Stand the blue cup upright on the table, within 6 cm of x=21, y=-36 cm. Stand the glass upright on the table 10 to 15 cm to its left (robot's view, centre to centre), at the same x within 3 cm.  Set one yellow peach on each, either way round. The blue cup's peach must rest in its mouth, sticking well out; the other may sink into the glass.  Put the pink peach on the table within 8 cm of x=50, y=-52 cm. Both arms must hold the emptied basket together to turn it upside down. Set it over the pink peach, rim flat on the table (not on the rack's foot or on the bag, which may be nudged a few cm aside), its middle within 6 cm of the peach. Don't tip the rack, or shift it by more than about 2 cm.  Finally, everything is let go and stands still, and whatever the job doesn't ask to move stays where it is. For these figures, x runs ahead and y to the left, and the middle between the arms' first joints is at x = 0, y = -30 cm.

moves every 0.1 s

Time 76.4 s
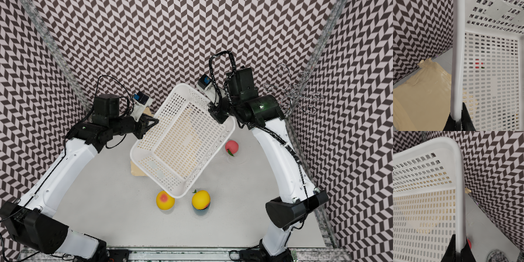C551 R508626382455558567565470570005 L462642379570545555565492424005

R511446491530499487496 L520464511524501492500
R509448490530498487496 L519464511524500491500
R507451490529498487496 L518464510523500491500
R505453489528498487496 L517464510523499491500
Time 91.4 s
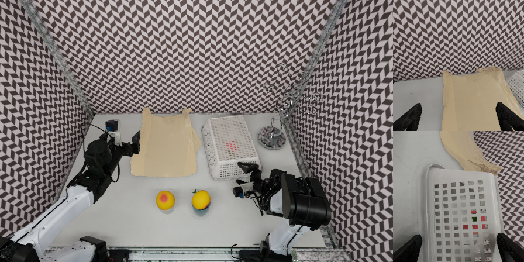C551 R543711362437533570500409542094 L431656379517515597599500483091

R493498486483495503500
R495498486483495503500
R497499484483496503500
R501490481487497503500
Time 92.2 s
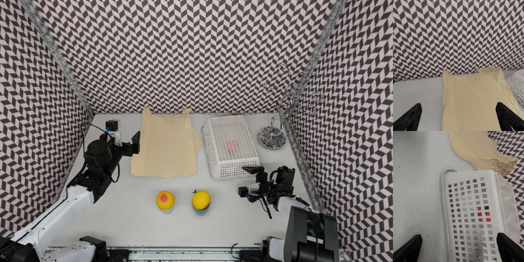C551 R547707353440549563503423563094 L431656379517515597599500483091

R506462499497512502500
R508461503495516502500
R508460504495518502500
R509461505494519502500
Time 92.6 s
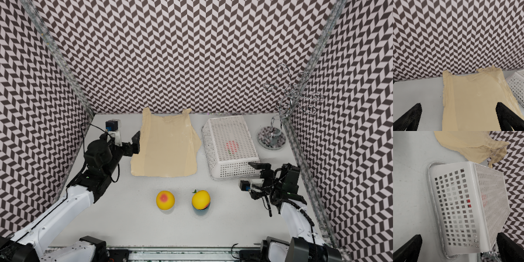C551 R551699353451553569510425565094 L431656379517515597599500483091

R508462504494519502500
R508462504494520503500
R509462504495520502500
R506467503497516503500
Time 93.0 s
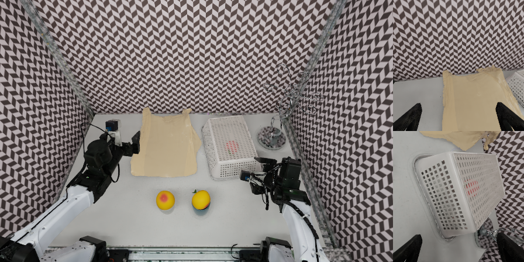C551 R555689353467560573523430568094 L431656379517515597599500483091

R505472503499513503500
R501480502501508503500
R497482503503504503500
R495480504505501503500
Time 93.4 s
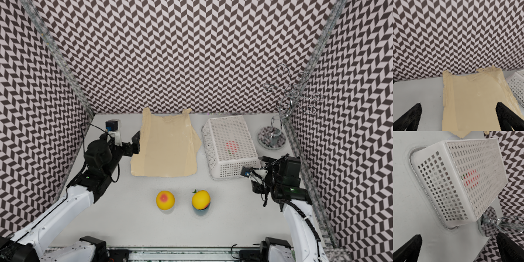C551 R557689352475565572529435570094 L431656379517515597599500483091

R494478506507499503500
R493476507508498503500
R493475508509498503500
R493478507508498503500
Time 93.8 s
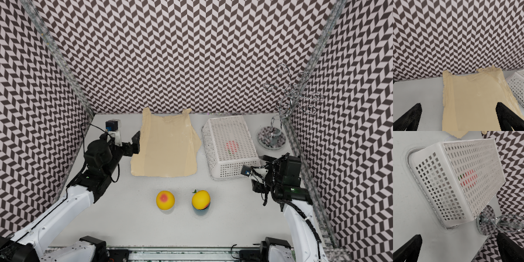C551 R557686353475563573530433568094 L431656379517515597599500483091

R493484505506498503500
R495491504504498502500
R497496502502498501500
R498498501
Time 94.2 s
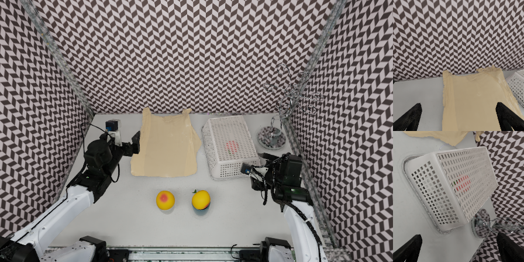C551 R555683354473560575531431566094 L431656379517515597599500483091

hold
hold
hold
hold
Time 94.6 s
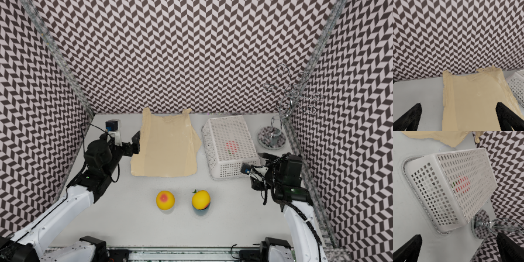C551 R555683354472559576531431566094 L431656379517515597599500483091

hold
hold
hold
hold
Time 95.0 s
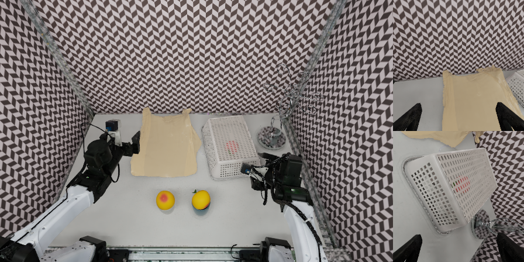C551 R555683354472559576531431566094 L431656379517515597599500483091

hold
hold
hold
hold
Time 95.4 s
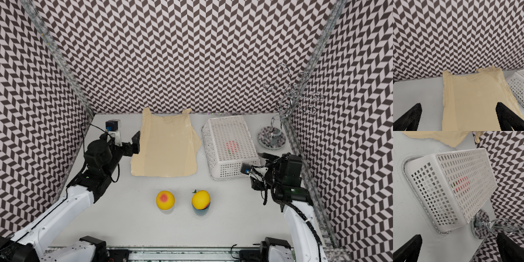C551 R555683354472559576530431566094 L431656379517515597599500483091

done
